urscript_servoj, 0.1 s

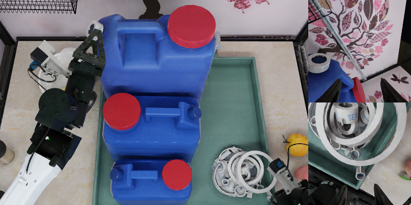R joints -44 60 45 -76 -15 -72, 129 -365 112, 16 19 -97, 48 -87 -9, 44. L joints -28 80 77 14 -13 -65, 417 132 484, 95 -23 20, -26 -33 91, 66. Camera -2 -2 1076, 41 0 -91, 0 -100 0
servoj([-0.7632, 1.0463, 0.7804, -1.3277, -0.2556, -1.2555]) # right
rq_move(137) # right
servoj([-0.4821, 1.3923, 1.3366, 0.2528, -0.2261, -1.1291]) # left
rq_move(77) # left

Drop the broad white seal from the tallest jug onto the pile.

servoj([-0.7587, 1.0470, 0.7731, -1.3191, -0.2561, -1.2577]) # right
